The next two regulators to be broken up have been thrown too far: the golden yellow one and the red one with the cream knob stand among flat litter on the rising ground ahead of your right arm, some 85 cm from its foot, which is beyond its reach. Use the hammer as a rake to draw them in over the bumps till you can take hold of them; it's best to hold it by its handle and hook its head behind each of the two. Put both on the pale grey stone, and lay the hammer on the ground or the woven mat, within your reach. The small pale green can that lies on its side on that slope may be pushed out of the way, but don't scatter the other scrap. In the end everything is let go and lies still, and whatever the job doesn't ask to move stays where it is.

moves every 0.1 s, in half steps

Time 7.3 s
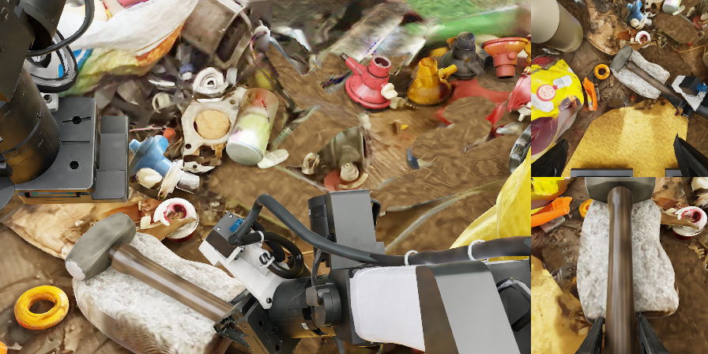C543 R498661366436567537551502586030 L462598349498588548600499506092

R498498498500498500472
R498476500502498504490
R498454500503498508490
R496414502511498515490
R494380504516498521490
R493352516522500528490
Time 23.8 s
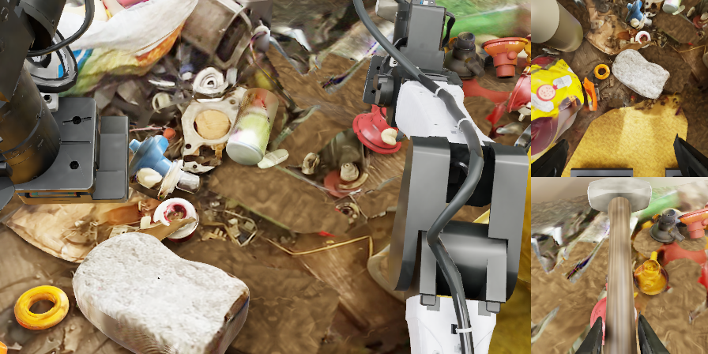C543 R557648461514552584598504482030 L462598349498588548600499506092

R490510499
R490510499
R490508499
R490506499
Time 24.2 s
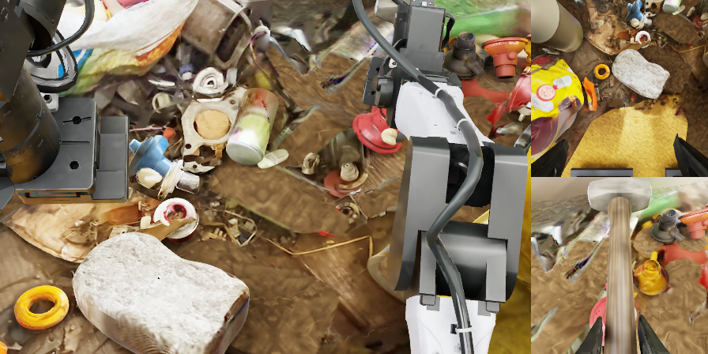C543 R557648461514552584598503482030 L462598349498588548600499506092

R492508497
R496508498
R496508498
R496508498
R496508498
R498508498
R498508498
R498508498
R500508498
R500506498
R498506498
R498506498
R500506498
hold
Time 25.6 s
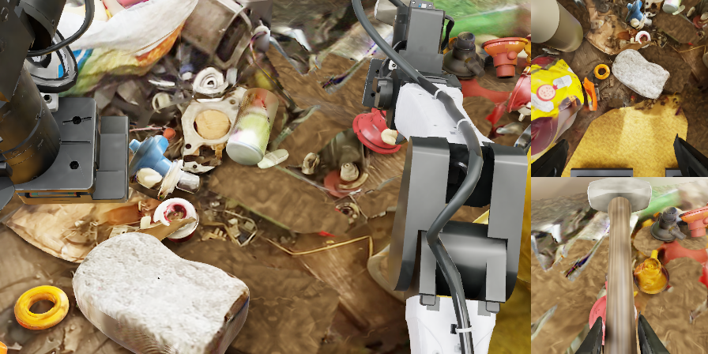C543 R557649461514552584598503482030 L462598349498588548600499506092

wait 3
R508502495496496494490
R517504489495492486490
R527512482492484473490
R538512475491480465490
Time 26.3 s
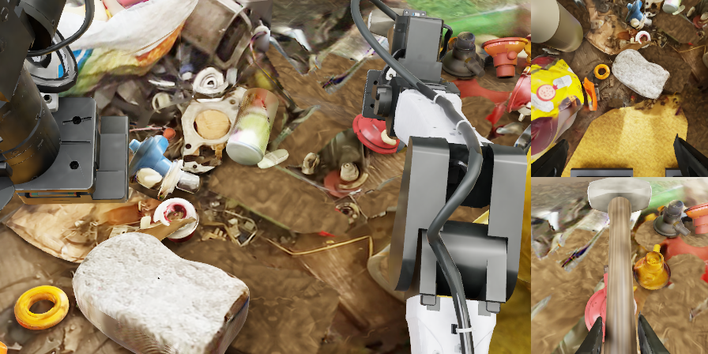C543 R557654459512556582599496488030 L462598349498588548600499506092

R550498472491478459490
R558476472495476456490
R554476468493480459490
R546480469493482463490
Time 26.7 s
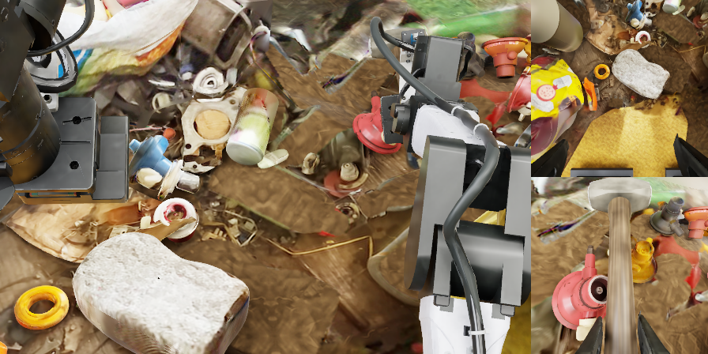C543 R564658456514556581598479498030 L462598349498588548600499506092

R530488476494486475490
R513496483497490484490
R501492492501494492490
R500492494
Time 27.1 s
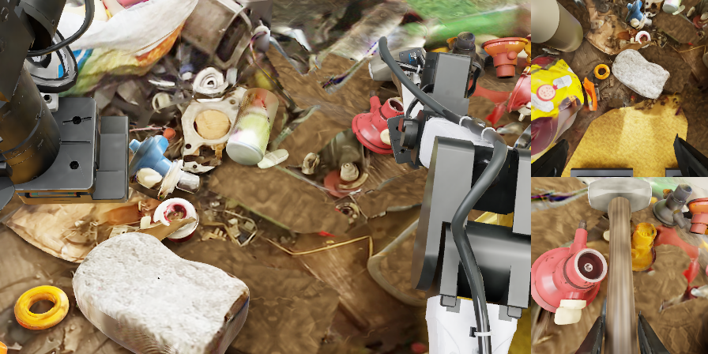C543 R567663453515559579595469505030 L462598349498588548600499506092

R500482498
R502480502506500500490
R502484502
R502490500
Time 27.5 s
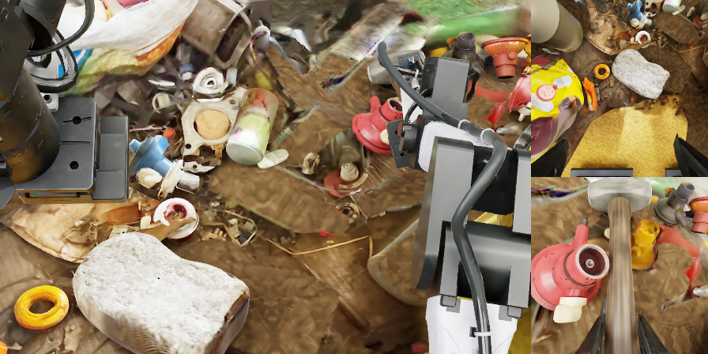C543 R567665453515559579594468506030 L462598349498588548600499506092

R502494500
R500500498
R500504498
hold
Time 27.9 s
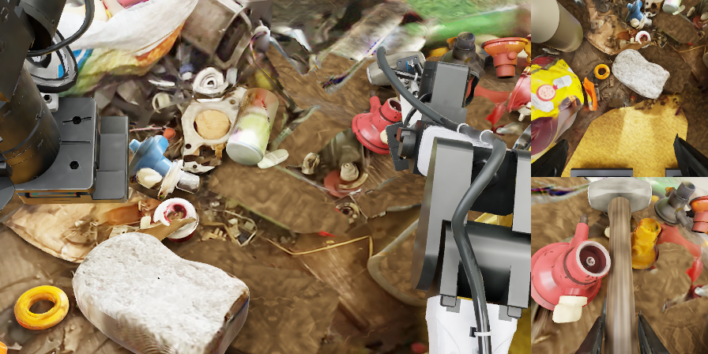C543 R567666453515558580594468506030 L462598349498588548600499506092

hold
hold
R502496500
R502496500
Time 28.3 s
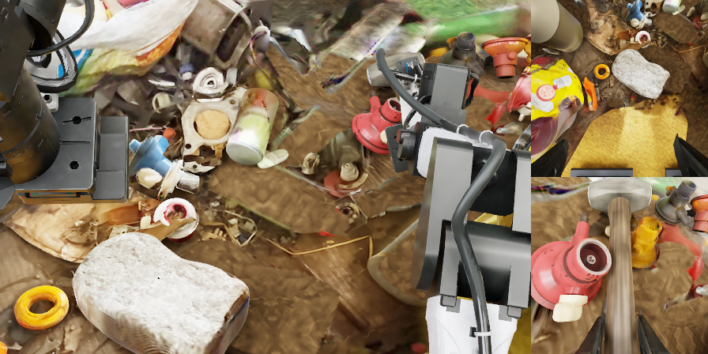C543 R567666453515558580594468506030 L462598349498588548600499506092

R502496500
R502496500
R502496500
R502496500
R502496500
R500496500
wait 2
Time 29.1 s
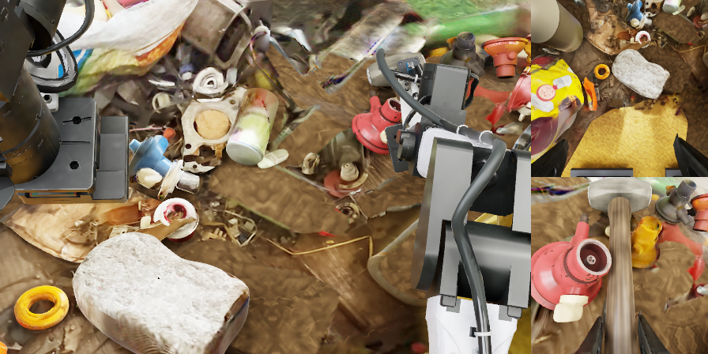C543 R567666453515558580595468505030 L462598349498588548600499506092

R502496500
R500496498502502506490
R496498496501504512490
R493500491501508520490
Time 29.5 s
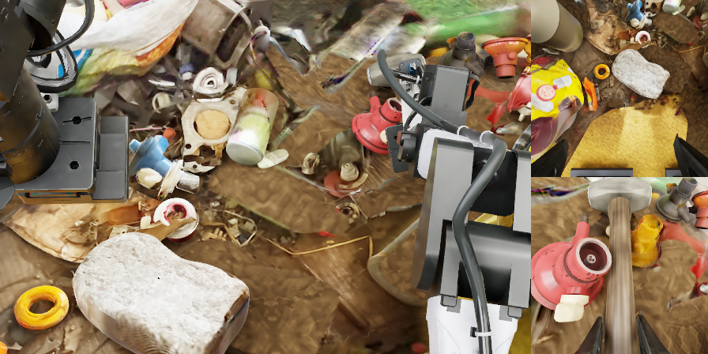C543 R567667452514558580595471505030 L462598349498588548600499506092

R489498489500512526490
R487498483500514530490
R486490479500516532490
R484480473500518532490
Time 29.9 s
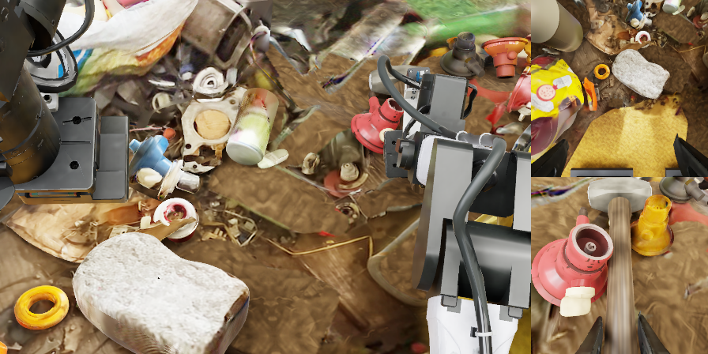C543 R565670451510560579599485498030 L462598349498588548600499506092

R484470467500518528490
R483466459498518522490
R483466453499518516490
R482464449499518510490
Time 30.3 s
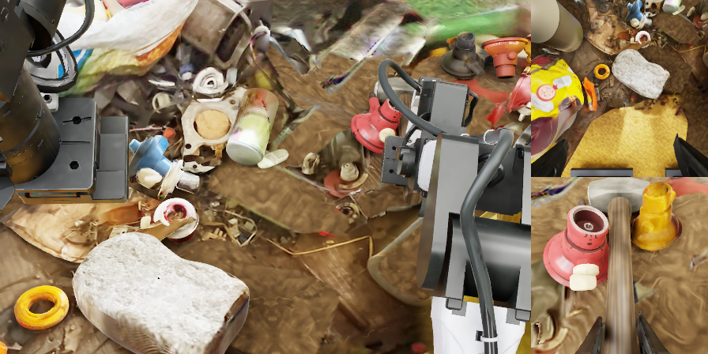C543 R563671443508564577599501489030 L462598349498588548600499506092

R482466447500518504490
R486466443500520500490
R488470443502520496490
R492470445502520494490
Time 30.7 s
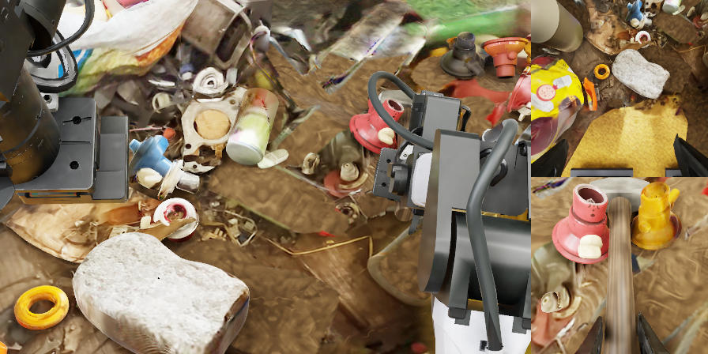C543 R560670434511564576598505482030 L462598349498588548600499506092

R496472448501518492490
R502468466501514490490
R507468482501512488490
R514464503501508488490
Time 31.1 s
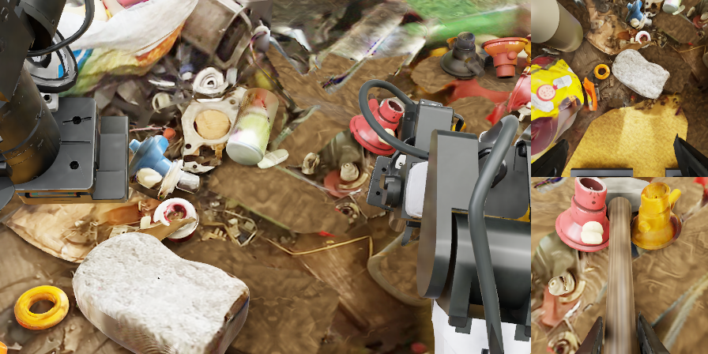C543 R558670430513565575597506478030 L462598349498588548600499506092

R517460515501506488490
R516442521503504488490
R514426529503502488490
R512400527505500488490
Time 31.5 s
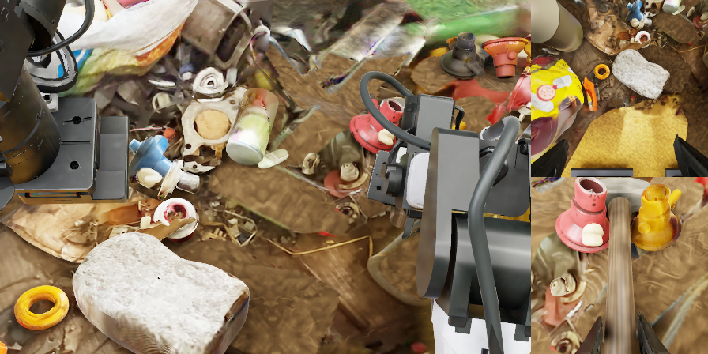C543 R558669430513567573597506478030 L462598349498588548600499506092

R512378527509498487490
R510364525513498487490
R510352523517496487490
R510360525519496485490
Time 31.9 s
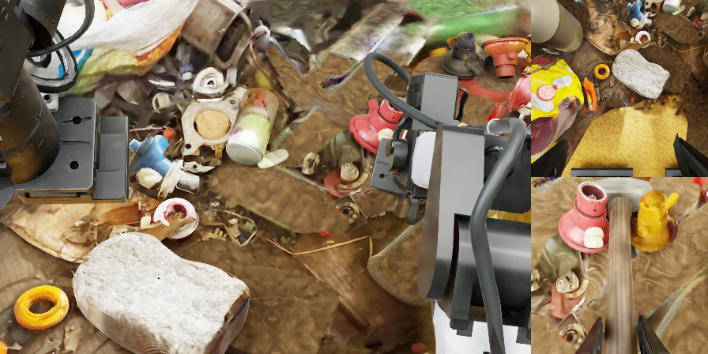C543 R559664430512572569597505478030 L462598349498588548600499506092

R510370529523496486490
R510382531523496486490
R508394529519496485490
R506400527519496485490
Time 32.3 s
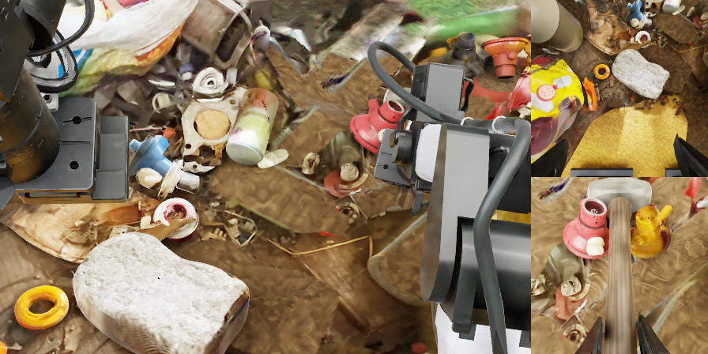C543 R559661430513570570597505477030 L462598349498588548600499506092

R506402527519496485490
R504408524519496487490
R503422520517498491490
R501448514510498495490
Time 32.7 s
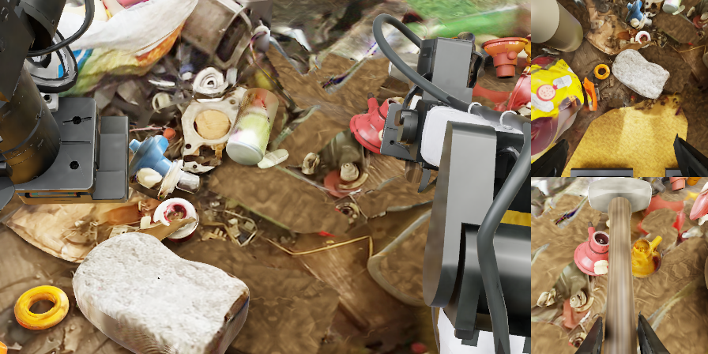C543 R560651433514565575598502480030 L462598349498588548600499506092

R500486504
R500524496
R501548492490502501490
R501550492488502501490
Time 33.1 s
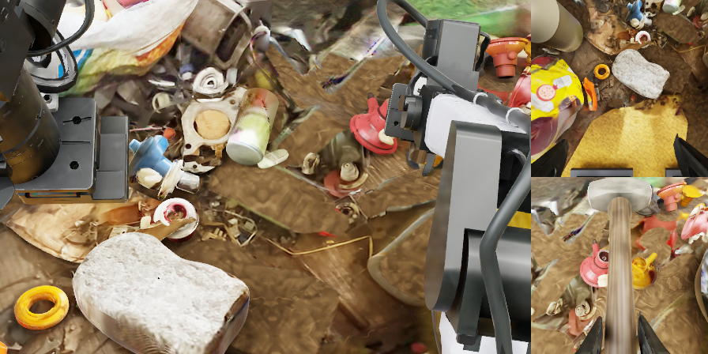C543 R560643435515560579598501481030 L462598349498588548600499506092

R501548492490502501490
R501546492490502501490
R500544494492502501490
R500542494492502501490
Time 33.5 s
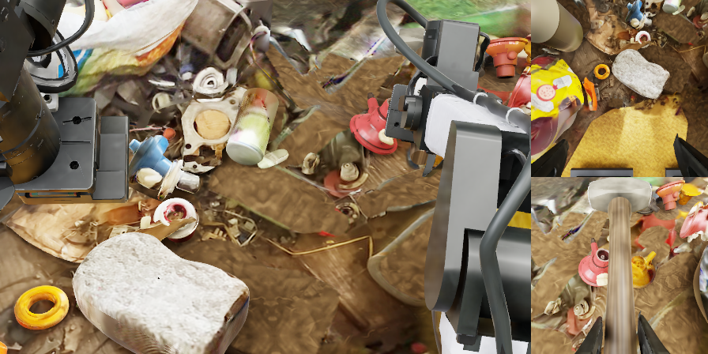C543 R561643435516560578598501480030 L462598349498588548600499506092

R500542494492502501490
R498540494492502503490
R498530494494500502490
R500514496
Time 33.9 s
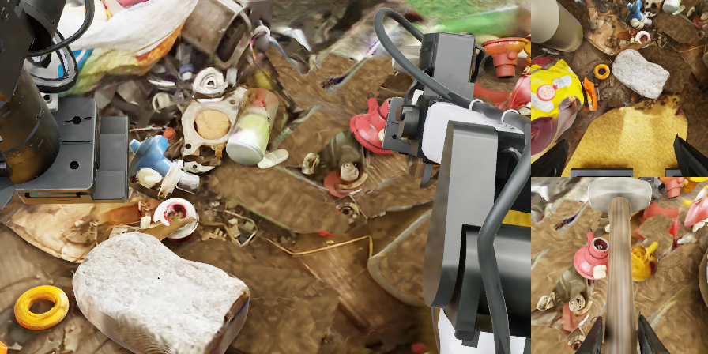C543 R561649434516564576598500480030 L462598349498588548600499506092

hold
R500488502
R498488504
R498488504
R500488502
R500488502
R500488502
R500490502
R498490502
R498490502
R493480491506492500490
R487470481510486499490
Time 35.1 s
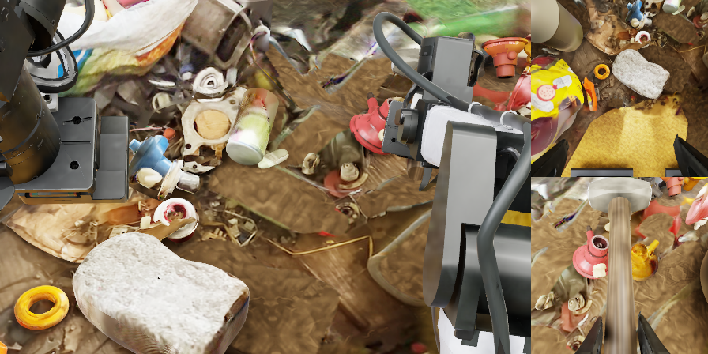C543 R561650434515563576598501480030 L462598349498588548600499506092

R469464458512476499490
R455452435514470497490
R443444428514470497490
R439440429514474497490
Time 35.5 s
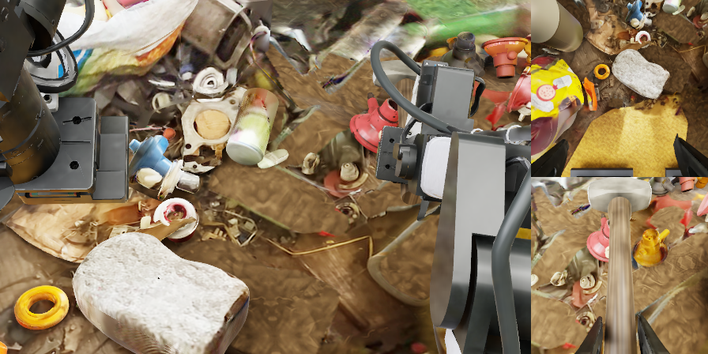C543 R556650424508561579599502489030 L462598349498588548600499506092

R443448436512480497490
R437464435510482497490
R429480431506482498490
R427494426502482498490
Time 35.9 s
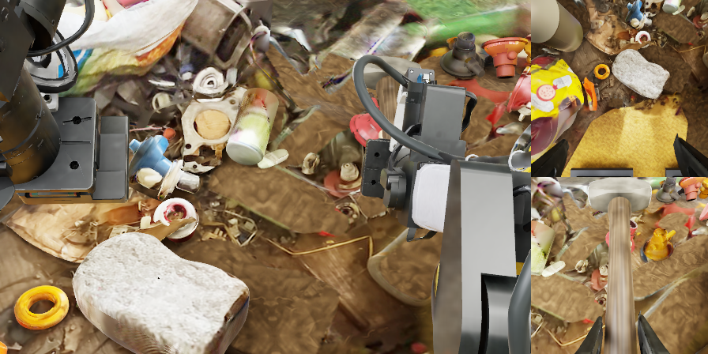C543 R548646414504557582600501495030 L462598349498588548600499506092

R431500425500484498490
R439500425500486498490
R447498430502488498490
R457510433502490498490
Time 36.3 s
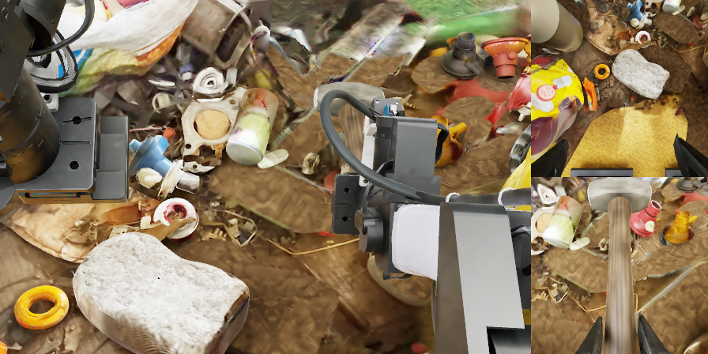C543 R539648403498558581600501502030 L462598349498588548600499506092

R467524433498492498490
R478528444496494500490
R492548445492496499490
R498562448490498499490
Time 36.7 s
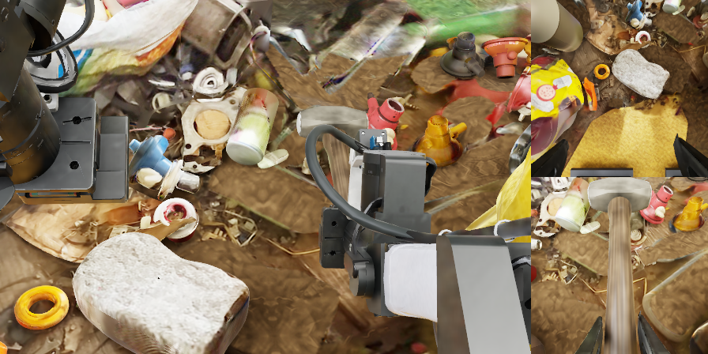C543 R534653394495559581600501505030 L462598349498588548600499506092

R500558452490498499490
R500566452488496499490
R499572456490496499490
R498556468492496499490
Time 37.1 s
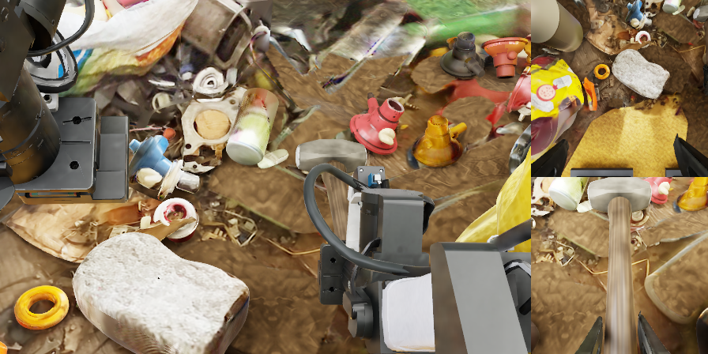C543 R535660388495560580600501505030 L462598349498588548600499506092

R498568474490494497490
R498582476488494497490
R496582476484494497490
R496588470480496499490
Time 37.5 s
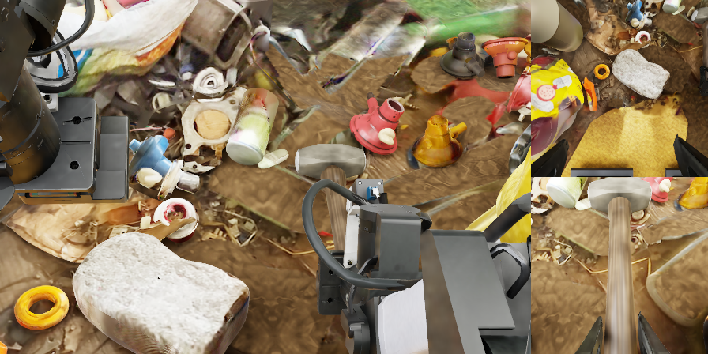C543 R535664388495558581600501505030 L462598349498588548600499506092

R496584472482496499490
R496576476486496497490
R498570478486496497490
R498562476486496497490
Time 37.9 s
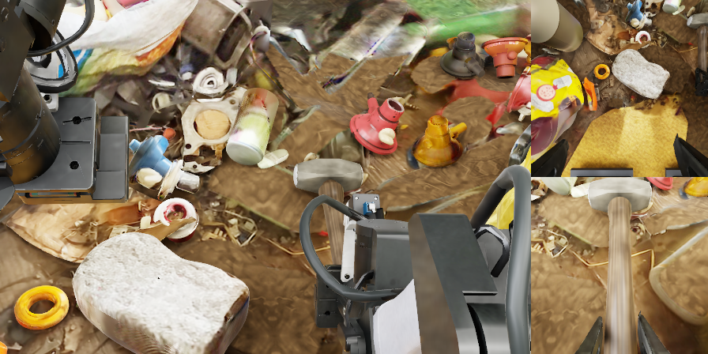C543 R535670388495559580600501505030 L462598349498588548600499506092

R498562474486496499490
R498562474486494499490
R496564474486494499490
R496566472484494497490
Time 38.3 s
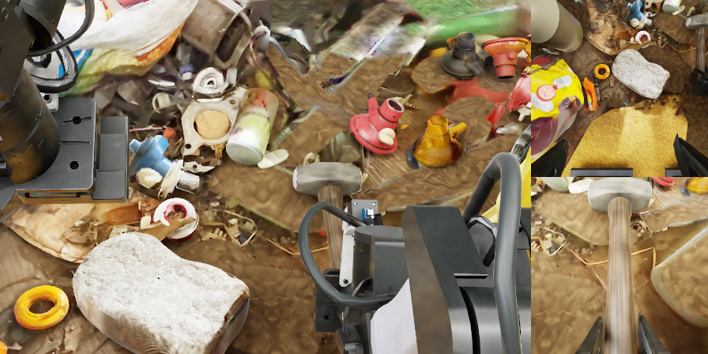C543 R535672388495559581600501505030 L462598349498588548600499506092

R496560470484496497490
R496554470484496497490
R498552470484496499490
R498550470484496499490
R496550470484494499490
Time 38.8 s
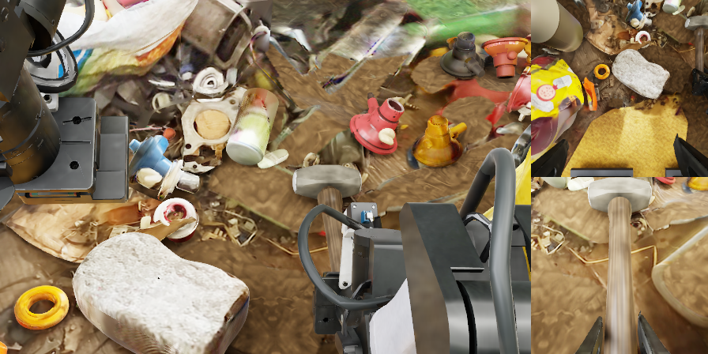C543 R535673388495559581600501505029 L462598349498588548600499506092

R496550470484494497490
R496548472484496497490
R496546472484496497490
R498544472484496497490
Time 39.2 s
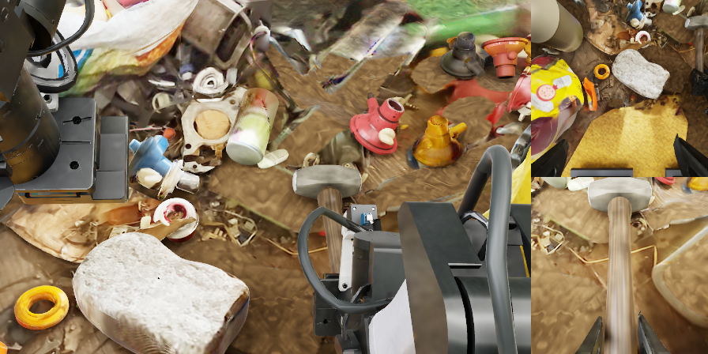C543 R535674388495558581600501505029 L462598349498588548600499506092

R500542474484496497490
R498538474486496499490
R498534476486496499490
R498528478488496499490
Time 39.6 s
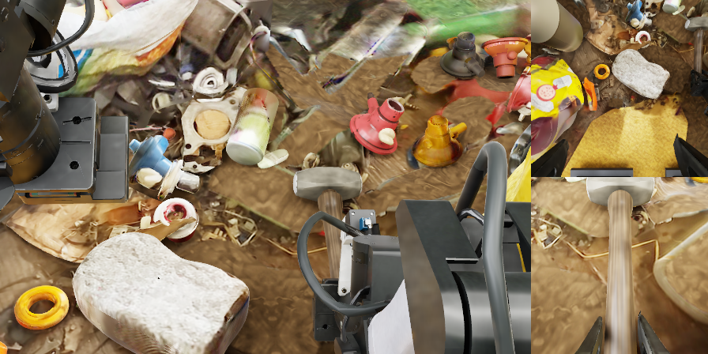C543 R535675388495560580600501506030 L462598349498588548600499506092

R497522482492496499490
R495514488494496500490
R494508494
R496502498
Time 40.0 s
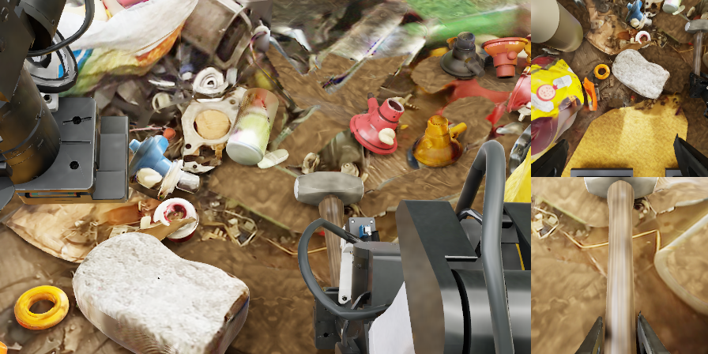C543 R535678386495562578600501506029 L462598349498588548600499506092

R498502498
R498502498
R496502498
R496502498
hold
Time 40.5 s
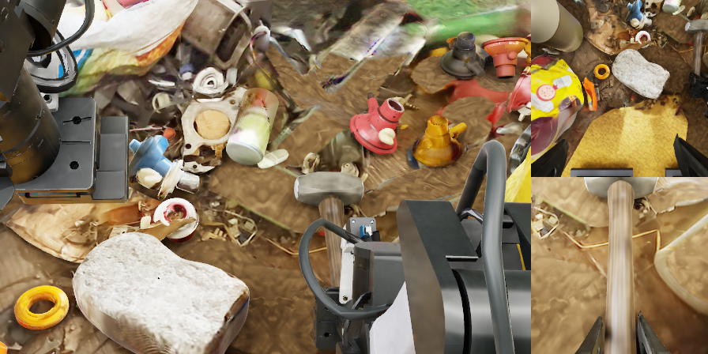C543 R535678386495562578600501506029 L462598349498588548600499506092

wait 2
R498498500
R498496500500500500514
R498494500500500500509
R498478502502500500523
R505446520510508503514
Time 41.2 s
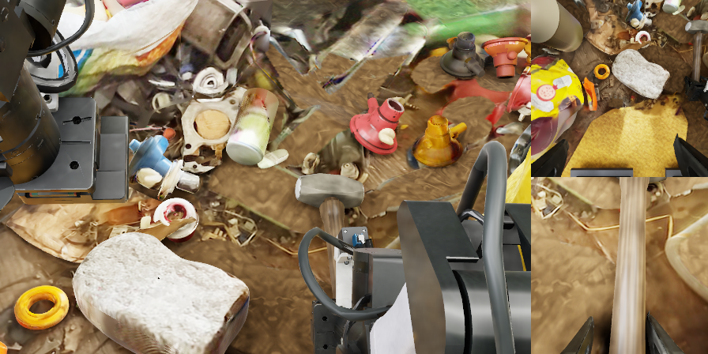C543 R534681383492567574599500511045 L462598349498588548600499506092

R511416539512514505514
R518390561518520507507
R527380598525528512500
R536386617529534516500
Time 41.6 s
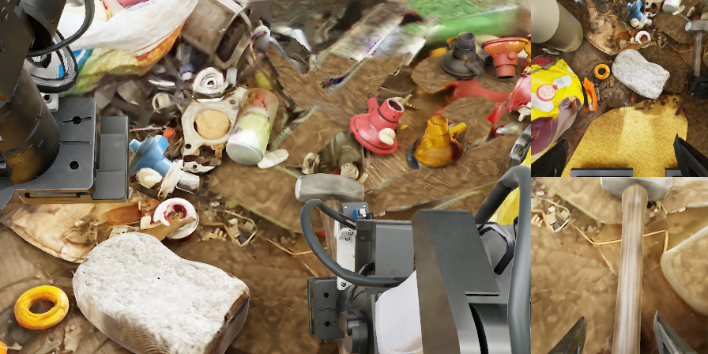C543 R533674385491569571599500512059 L462598349498588548600499506092

R538406609525536518500
R545422604521540520500
R551438602514544521500
R555440604514546523500
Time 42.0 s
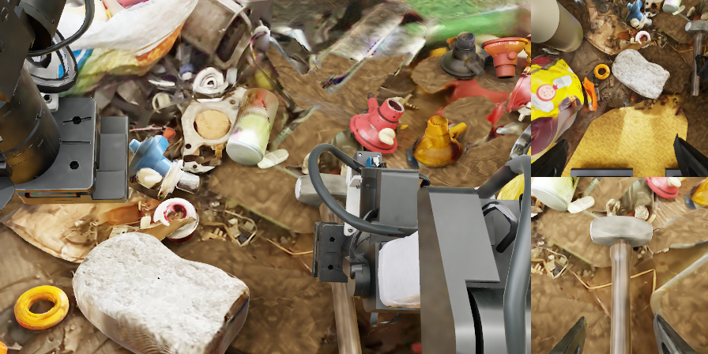C543 R535665400492565576600507505059 L462598349498588548600499506092

R558436607516548523500
R560434607518548521500
R561436605516550521500
R564442607517548519500
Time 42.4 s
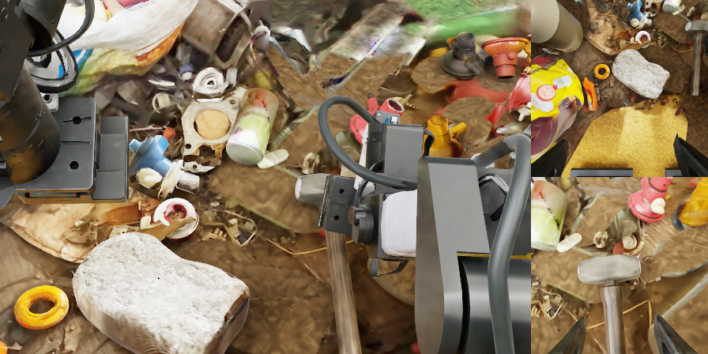C543 R538660413495563578599515494059 L462598349498588548600499506092

R566444609517546517500
R567450605515542515500
R567456603515538511500
R567460605515534509500
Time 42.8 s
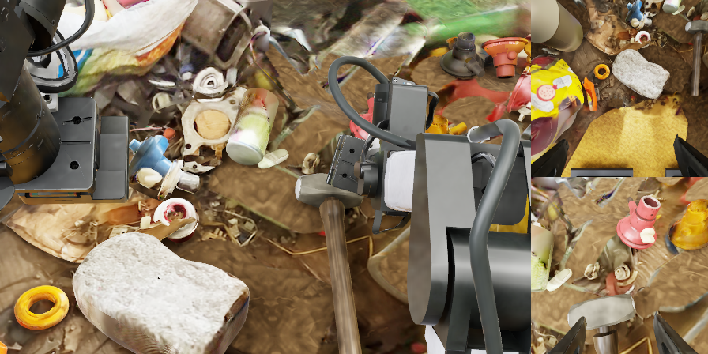C543 R543658427499562578597519487059 L462598349498588548600499506092

R567466605514530507500
R567470601514528507500
R561468595514526507500
R556468584514524505500
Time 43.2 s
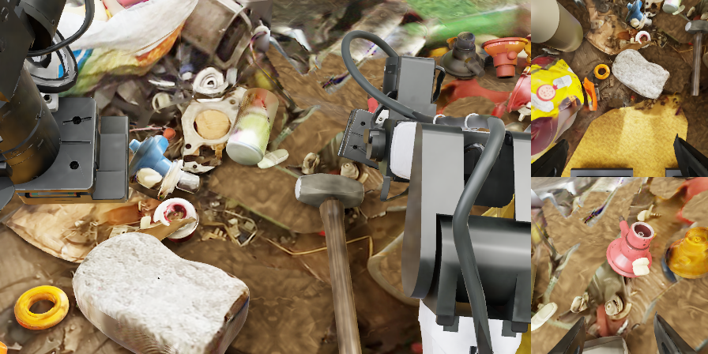C543 R548658440501562578597519484059 L462598349498588548600499506092

R551466574514524505500
R546466558514524505500
R545468549514522505500
R545470547514522505500
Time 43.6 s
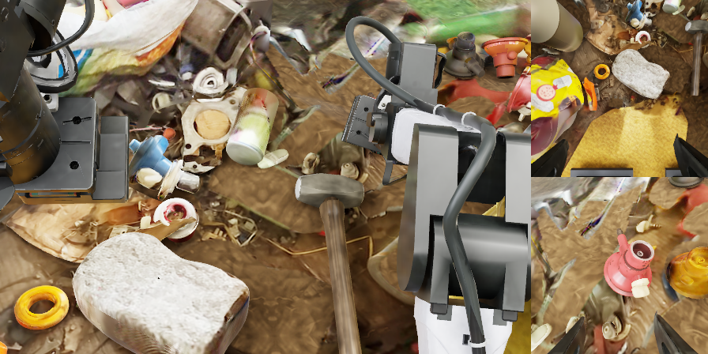C543 R549658447502562579597519483059 L462598349498588548600499506092

R545470545514522505500
R543472541512522505500
R541472539512522505500
R539470539514522505500
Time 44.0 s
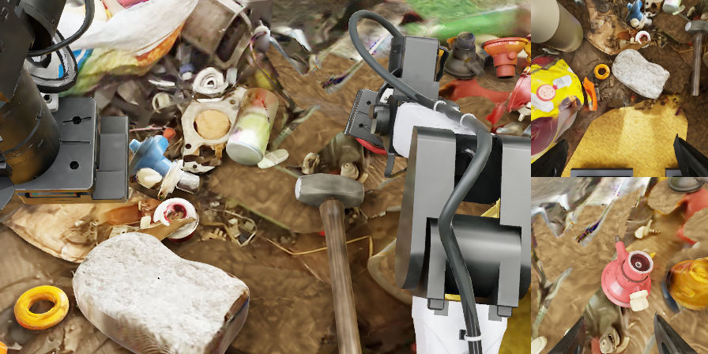C543 R550658450502562579597519482059 L462598349498588548600499506092

R541470537514520505500
R540472533512520505500
R540472527512520505500
R538472525512520505500
